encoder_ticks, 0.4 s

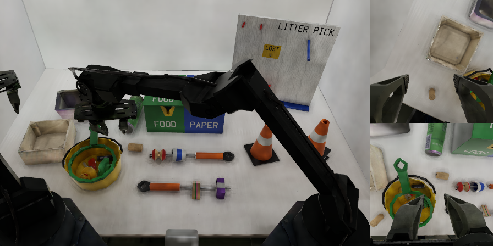R joints 62 46 -35 -14 75 63, 293 195 128, 22 -3 -97, 5 -100 4, 41. L joints 34 -7 31 -3 59 6, 272 467 211, 13 6 -99, 47 -88 1, 66. Camera -257 -6 697, 72 1 -70, 1 -100 0
2756,2571,1652,1892,2904,2768,41,2435,1963,2401,2018,2714,2116,66

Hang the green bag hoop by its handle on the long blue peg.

2781,2637,1526,1907,2910,2730,40,2435,1964,2401,2018,2714,2116,66
